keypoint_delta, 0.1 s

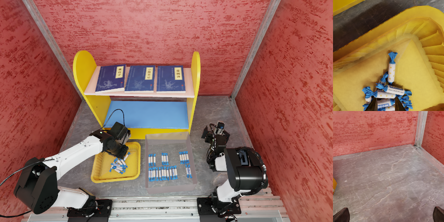R 275 772 494, 20 23 95, 98 5 -22, 93. L -250 800 362, 3 98 21, 92 5 -39, 20. Camera 887, -1 77 63, 100 1 0

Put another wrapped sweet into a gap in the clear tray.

R500500500500500500500500500 L498504504524493510517497518
